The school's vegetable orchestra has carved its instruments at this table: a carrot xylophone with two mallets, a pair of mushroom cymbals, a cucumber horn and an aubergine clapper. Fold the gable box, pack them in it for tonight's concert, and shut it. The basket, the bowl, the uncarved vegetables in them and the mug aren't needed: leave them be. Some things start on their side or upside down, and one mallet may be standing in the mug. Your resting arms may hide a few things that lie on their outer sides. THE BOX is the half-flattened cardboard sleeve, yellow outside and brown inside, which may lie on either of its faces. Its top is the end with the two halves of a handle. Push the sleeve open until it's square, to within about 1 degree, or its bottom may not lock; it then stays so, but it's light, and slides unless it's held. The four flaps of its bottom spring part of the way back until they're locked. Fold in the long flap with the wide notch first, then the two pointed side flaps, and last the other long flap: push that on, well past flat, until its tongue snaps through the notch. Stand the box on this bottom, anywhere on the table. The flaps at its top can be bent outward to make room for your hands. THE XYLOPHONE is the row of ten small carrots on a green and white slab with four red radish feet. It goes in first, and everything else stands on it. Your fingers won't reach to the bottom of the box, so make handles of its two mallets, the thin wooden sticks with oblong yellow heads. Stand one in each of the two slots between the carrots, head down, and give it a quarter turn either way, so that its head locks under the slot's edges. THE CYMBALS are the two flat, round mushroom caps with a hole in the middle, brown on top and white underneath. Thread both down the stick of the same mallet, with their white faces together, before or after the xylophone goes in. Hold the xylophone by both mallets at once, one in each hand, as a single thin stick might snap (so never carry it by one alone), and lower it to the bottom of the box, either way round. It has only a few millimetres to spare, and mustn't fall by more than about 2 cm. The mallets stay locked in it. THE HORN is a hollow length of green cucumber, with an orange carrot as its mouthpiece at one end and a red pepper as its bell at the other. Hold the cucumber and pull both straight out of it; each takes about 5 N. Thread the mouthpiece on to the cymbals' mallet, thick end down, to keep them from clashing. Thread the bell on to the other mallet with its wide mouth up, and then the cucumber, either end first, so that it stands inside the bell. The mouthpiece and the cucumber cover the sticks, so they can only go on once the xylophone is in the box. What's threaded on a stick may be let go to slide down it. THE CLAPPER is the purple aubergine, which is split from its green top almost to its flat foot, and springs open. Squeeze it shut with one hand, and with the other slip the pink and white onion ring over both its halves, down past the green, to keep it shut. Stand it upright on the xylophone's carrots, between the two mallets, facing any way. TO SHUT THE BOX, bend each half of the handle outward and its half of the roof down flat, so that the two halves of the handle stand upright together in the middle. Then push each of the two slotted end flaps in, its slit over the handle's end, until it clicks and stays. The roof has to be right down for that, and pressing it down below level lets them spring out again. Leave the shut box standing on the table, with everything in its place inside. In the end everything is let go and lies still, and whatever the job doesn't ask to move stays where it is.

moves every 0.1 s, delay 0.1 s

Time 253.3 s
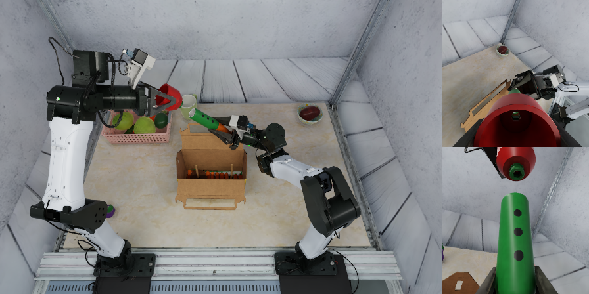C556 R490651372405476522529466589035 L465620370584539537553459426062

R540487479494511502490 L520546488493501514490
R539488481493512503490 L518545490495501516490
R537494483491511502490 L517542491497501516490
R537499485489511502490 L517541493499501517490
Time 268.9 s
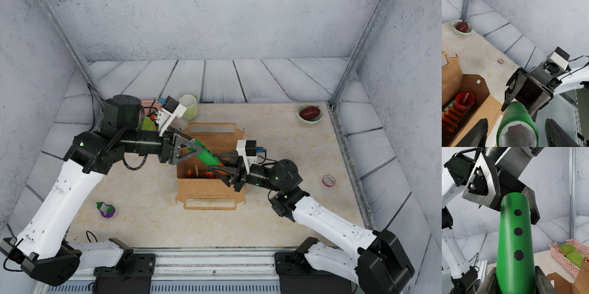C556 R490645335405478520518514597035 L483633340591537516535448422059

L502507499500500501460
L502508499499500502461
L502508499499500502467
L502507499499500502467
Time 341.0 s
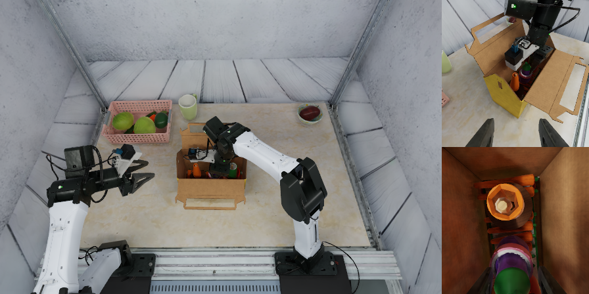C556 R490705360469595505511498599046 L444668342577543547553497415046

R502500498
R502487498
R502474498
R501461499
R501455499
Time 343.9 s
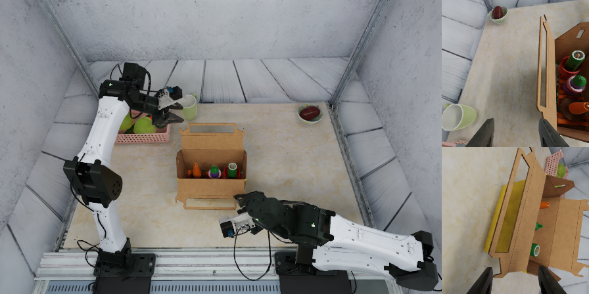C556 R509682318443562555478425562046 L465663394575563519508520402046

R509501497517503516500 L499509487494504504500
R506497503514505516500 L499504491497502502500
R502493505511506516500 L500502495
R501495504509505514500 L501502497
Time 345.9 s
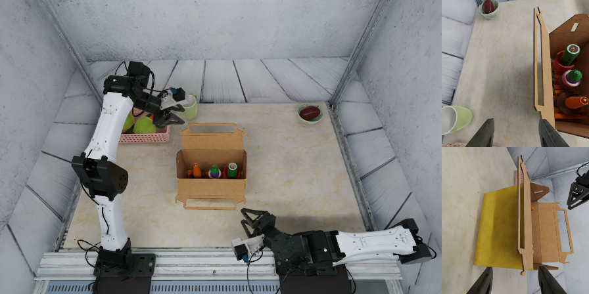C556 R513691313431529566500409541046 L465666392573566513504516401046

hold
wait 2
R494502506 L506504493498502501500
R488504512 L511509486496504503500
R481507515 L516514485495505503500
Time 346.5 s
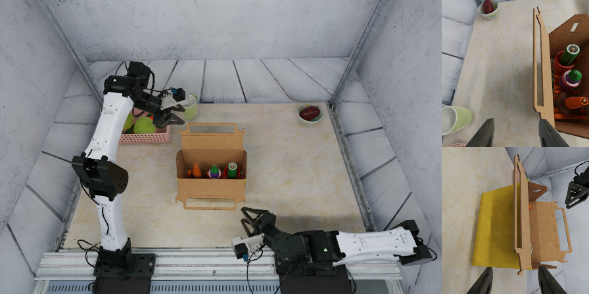C556 R513690315433529568502408540046 L466666391573567513503516401046

R476508513500496500500 L517518485495504503500
R474503509499494502466 L514517486496502502466
R476498507500493503466 L511513488499500502466
R481491502500493504481 L506498487502499500483
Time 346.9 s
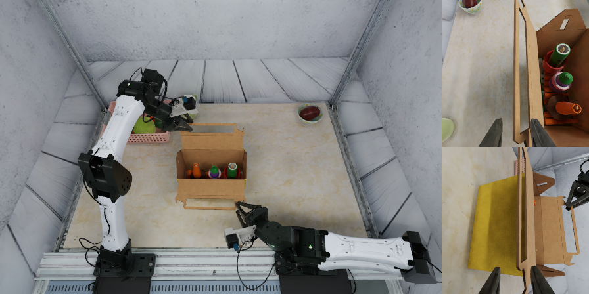C556 R509694321436531570499409540022 L472674387571570503497508400022

R486489499500494504500 L502487487505499499500
R490488497500495503500 L499484488504499499500
R493489498500496503500 L498487491503499499500
R494489498499497502500 L499490491
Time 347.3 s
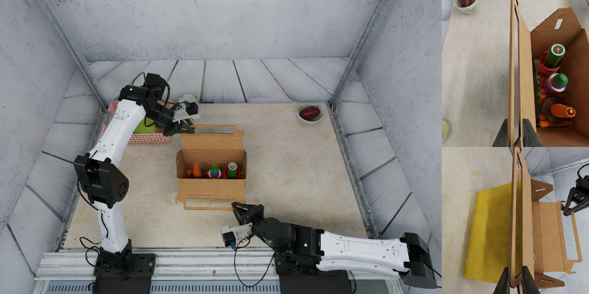C556 R506693322433530568499408540012 L473674383571570504497509400013

R494487499499497502500 L499493490
R494485499500497502500 L499492488
R495487499 L498490487
R496491498 L498489488
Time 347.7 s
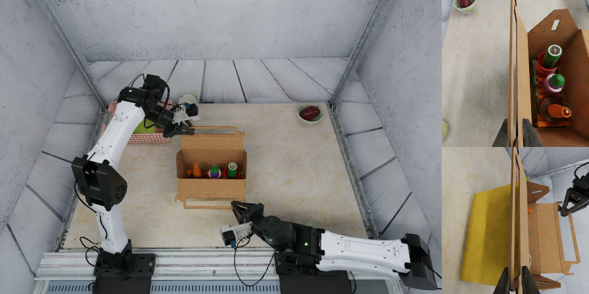C556 R506691322432529568501408540012 L473674382571570504497509400013

R497492498499498500488 L498490491502499500487
R497494498499498500488 L499491494502499500487
R497494498 L499493495
R497497498 L499493495
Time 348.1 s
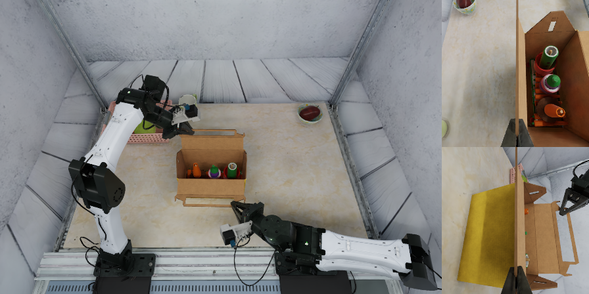C556 R505690322432528568501408539002 L473673380571570504497509400002

R497496498 L499493495
R498497498 L499493495
R498499498 L499493496
R498501498 L499493497
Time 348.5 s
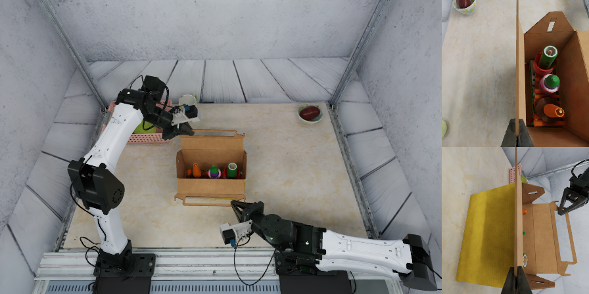C556 R505689322432528568501408539002 L473673379571570505497509400002

R498502498 L499494499
R498502498 L499494499
R498502498 L499494500
R498502498 L500495500
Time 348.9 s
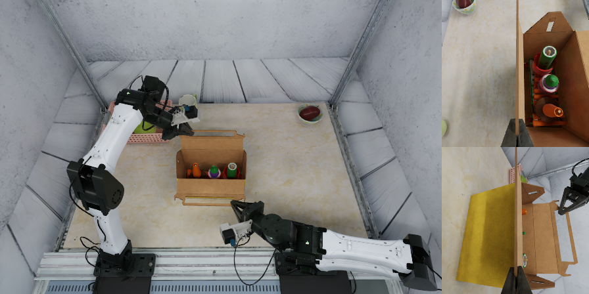C556 R505688322432528568501408540002 L473672379571571505497510401002

R499502499 L500496501
R499502499 L500497501
R499502499 L501497501
R499502499 L501497501
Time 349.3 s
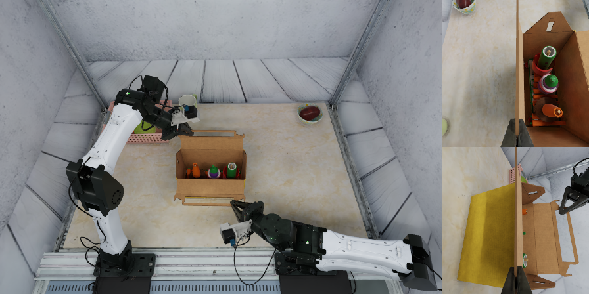C556 R505688322432529567502409540002 L473672378570571505497510401002

R499502499 L501497501
R499502499 L501497501
R500502499 L501498501
R500502499 L501498501
R500502499 L501498501
R500502500 L501498501
L501498501
R500493503492500500498 L501497497500500499499
R500484505484500500498 L501497493499500499499
R500477508478499500498 L501498490498500499499
R501477508475499500498 L501500487496500499499
R501483509474499500498 L502504486494500499499
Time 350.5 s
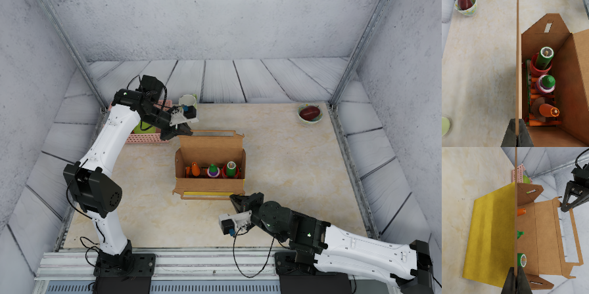C556 R505681326432537563502415552002 L472670377571571506497512401002

R502486509473499500498 L503506485493500499499
R502488511473499501498 L503508483493500499499
R502489513474499501498 L503510482492500499499
R503491515475500501498 L504513482491500499499
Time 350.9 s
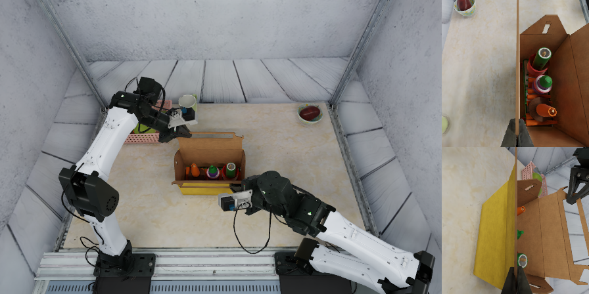C556 R505675331431552551502431572002 L472670374571570506498511401002

R503491516476500501498 L504514483491501499499
R502493517478500501498 L504516483491501499499
R502496518478500501498 L504517483490501500499
R502499518479500501498 L504518482490501500499
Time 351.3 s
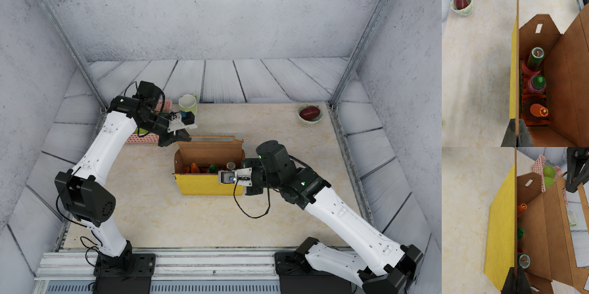C556 R505672339431562537502450587002 L471671371571570506498510401002

R502501519480500501498 L504518481489501500499
R502504518481500501498 L504521481489501500499
R502506517482500501498 L504522482489501500499
R502509516482501501498 L504523483489501499499
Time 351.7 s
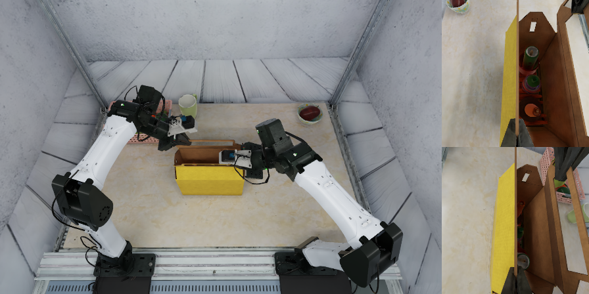C556 R505672348431568524502468595002 L471673368571571505499509400002

R502511514482501500498 L504524483489501499499
R502514512483501500498 L504525484489502500499
R502516510483501500498 L504526484489502500499
R502512503487501500498 L504522486489502499499
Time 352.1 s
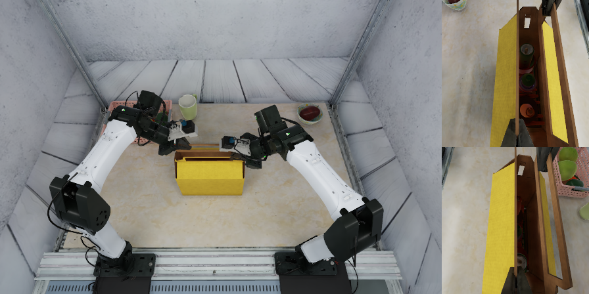C556 R505675355430570514501482598002 L471676366571571505499508400002

R502513500488502500498 L504523486489502500499
R502512498489502500498 L505523487488502500499
R502512498489502500498 L505524487488502500499
R502513497490502500498 L504525488487502500499
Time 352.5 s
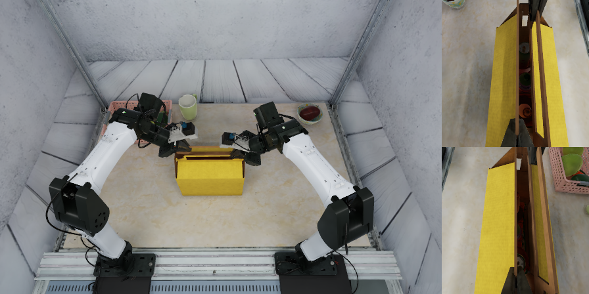C556 R505678359430571510501487599002 L471677365571571504500507400002

R502512495492502500498 L504525488486503500499
R502511494494503500498 L505524489485503500499
R502514493494503500498 L505525489483503500499
R502515493495503500498 L504527490482503500499
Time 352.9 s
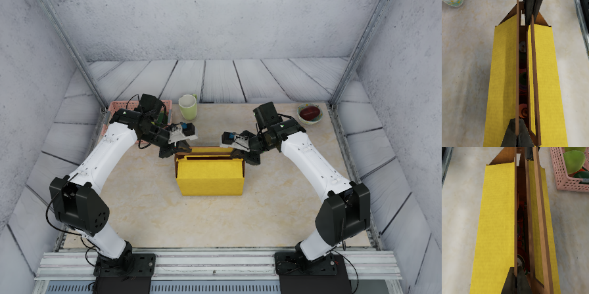C556 R505681360430571509501488599002 L471678365571571504500505400002

R503514493495503500498 L504527491481503500499
R503509492495503500498 L504525491483502500499
R503506490494503500498 L504522489485503500499
R503504489494503500498 L504521488486503499499
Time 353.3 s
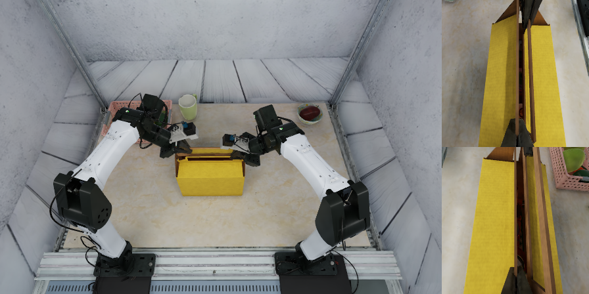C556 R505684361430571510501486599002 L471680365571571500500501400002

R503503489493503500498 L504521489486503499499
R503503489493503500498 L504521489486503499499
R503502489493503500498 L503519489487503500499
R502501490494503500498 L503516490490503500499
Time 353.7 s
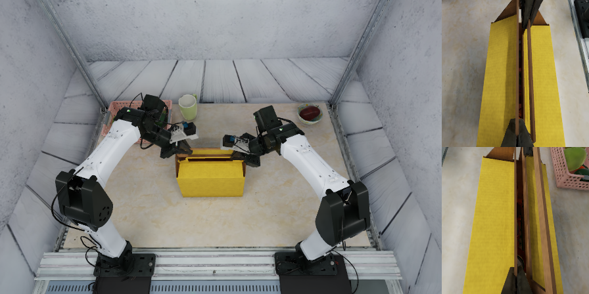C556 R505685361430571510501486599002 L472681365571570498500497400002

R502500491494503500498 L502514491492502501499
R501500493495502500498 L502514492494502501499
R500501495495502500498 L501513494495502502499
R500501496496501500498 L500513494496502502499
